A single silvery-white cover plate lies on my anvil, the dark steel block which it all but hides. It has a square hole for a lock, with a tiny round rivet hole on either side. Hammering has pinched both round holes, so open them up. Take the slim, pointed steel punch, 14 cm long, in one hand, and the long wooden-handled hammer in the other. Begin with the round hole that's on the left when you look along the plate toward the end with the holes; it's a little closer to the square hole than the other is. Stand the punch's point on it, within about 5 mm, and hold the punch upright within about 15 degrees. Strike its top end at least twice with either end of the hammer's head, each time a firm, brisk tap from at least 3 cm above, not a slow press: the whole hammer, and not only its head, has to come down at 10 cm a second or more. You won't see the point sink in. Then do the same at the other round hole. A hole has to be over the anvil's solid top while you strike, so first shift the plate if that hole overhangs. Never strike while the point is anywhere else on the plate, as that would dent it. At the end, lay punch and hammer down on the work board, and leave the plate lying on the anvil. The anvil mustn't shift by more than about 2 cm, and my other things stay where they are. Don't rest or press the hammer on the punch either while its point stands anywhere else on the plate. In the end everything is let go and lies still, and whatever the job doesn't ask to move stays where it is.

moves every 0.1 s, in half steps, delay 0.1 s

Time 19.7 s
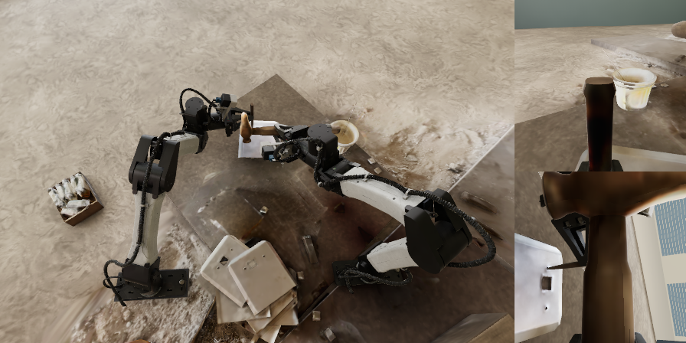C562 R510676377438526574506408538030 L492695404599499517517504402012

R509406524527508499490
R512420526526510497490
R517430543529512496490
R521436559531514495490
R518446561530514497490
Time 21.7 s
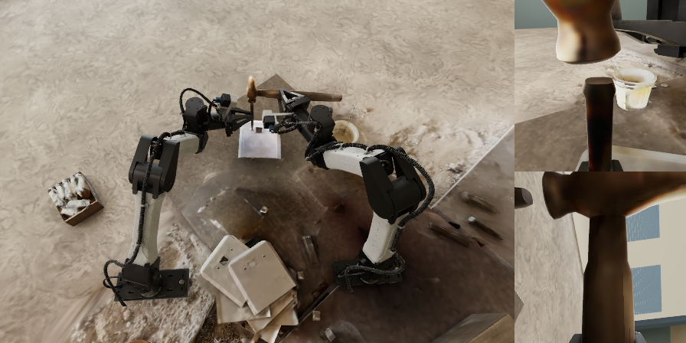C562 R515677409447495585512401501030 L492695404599500517517504402012

R500492487504500495490
R500464487501500494490
R500456487501500494490
R499430488503500495490
R498404490506500496490
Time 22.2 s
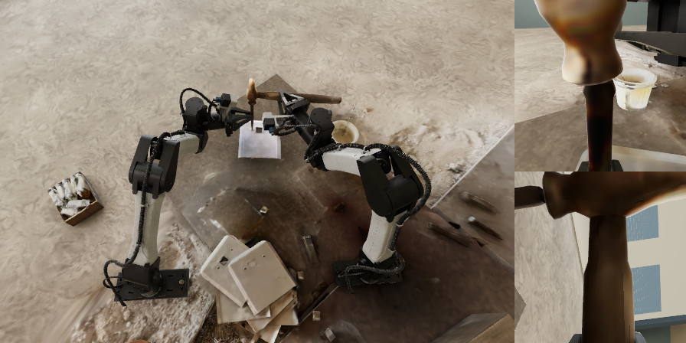C562 R515674409447496585511401502030 L492695404599500517517504402012

R501388489506500496490
R501402487506500496490
R501462487506500496490
R501526489503500495490
R498580495499500493490
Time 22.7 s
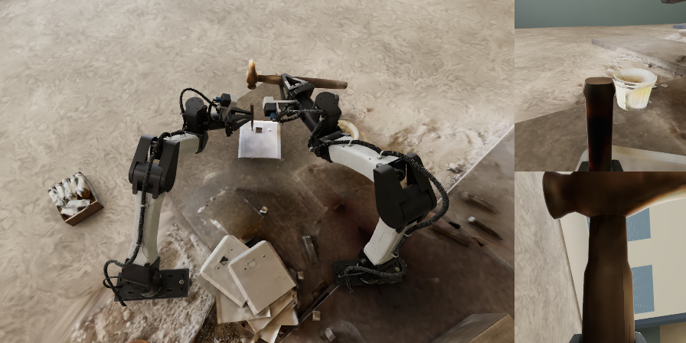C562 R515658408447492585513401498030 L492695404599500517517504402012

R498610495499500493490
R497632496497500492490
R497640496497500492490
R499630493501500494490
R500554491504500495490
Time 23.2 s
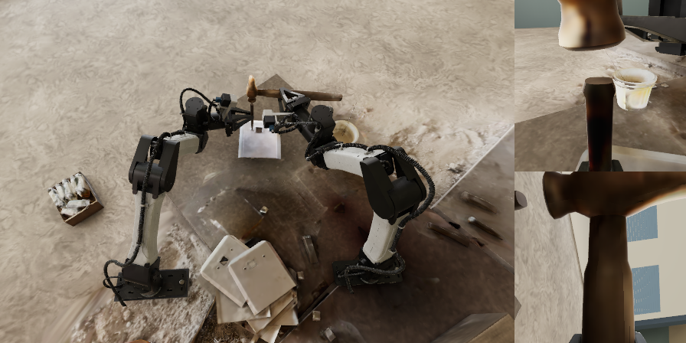C562 R515677409447495585513401502030 L492695404599500517517504402012

R501492489507500494490
R501462487502500492490
R501456489502500492490
R501428489502500492490
R500404491504500495490
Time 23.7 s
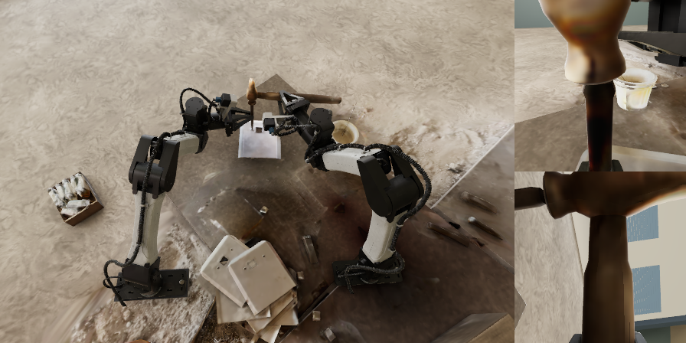C562 R515674409447496585511401502030 L492695404599500517517504402012

R500390491506500496490
R501404489508500497490
R501466489506500496490
R501530489501500494490
R499580493497500492490
